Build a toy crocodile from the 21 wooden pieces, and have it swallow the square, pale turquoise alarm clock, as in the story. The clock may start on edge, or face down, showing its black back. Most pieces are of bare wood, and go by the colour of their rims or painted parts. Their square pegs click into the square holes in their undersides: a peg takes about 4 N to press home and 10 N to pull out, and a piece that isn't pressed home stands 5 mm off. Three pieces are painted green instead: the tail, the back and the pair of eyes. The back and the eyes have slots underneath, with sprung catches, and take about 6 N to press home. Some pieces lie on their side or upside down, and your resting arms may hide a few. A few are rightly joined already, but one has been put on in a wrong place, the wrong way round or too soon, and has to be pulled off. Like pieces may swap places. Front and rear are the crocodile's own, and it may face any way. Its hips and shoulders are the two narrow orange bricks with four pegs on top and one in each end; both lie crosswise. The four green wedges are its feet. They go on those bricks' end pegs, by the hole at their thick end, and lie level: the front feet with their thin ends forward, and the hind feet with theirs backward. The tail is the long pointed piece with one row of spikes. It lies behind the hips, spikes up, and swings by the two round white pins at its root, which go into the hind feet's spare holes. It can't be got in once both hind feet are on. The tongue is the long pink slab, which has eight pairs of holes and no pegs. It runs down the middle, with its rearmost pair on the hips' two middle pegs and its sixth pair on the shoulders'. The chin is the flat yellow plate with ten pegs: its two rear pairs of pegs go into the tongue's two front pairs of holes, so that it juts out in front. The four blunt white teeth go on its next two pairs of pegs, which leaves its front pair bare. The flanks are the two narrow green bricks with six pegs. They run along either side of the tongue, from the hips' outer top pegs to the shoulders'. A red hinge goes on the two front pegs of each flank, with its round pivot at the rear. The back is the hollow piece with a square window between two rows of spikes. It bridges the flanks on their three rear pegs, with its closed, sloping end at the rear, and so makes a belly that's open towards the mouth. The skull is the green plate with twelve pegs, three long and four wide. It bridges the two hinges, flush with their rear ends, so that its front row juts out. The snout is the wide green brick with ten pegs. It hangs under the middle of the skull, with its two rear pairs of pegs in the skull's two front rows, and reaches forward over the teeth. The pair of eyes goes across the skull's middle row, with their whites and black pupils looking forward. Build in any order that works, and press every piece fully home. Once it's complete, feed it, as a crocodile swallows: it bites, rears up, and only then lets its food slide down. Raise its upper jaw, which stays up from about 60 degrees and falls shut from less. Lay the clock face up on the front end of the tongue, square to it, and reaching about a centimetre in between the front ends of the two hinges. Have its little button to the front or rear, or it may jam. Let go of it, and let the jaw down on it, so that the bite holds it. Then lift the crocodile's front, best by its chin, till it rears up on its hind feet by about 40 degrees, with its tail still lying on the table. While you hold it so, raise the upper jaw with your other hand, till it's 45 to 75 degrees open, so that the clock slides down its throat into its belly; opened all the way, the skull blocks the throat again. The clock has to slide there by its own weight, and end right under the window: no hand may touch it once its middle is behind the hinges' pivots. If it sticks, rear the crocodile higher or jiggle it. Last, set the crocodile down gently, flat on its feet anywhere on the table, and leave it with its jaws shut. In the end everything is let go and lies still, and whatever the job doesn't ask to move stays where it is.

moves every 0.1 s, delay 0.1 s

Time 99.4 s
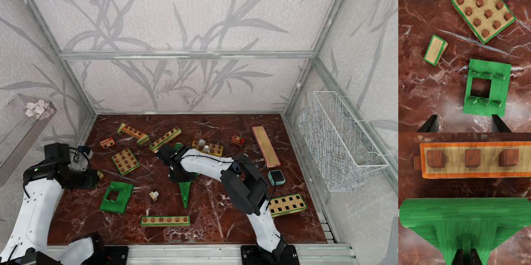C550 R482707356499597525600500507007 L397680340500591541600500500049

R500498499
R500498499
R500498500
R500498499
R500498499
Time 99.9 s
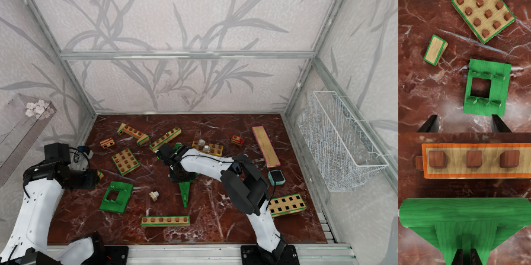C550 R482707356499597526600499508007 L397680340500591541600500500049

R500498500
R500498500
R500498499
R500498499
hold
R502500503499500501493
R503501506497500501493
R504503507496500501493
R505505509495500501493
R504508506495500501493
R503511503494500500493
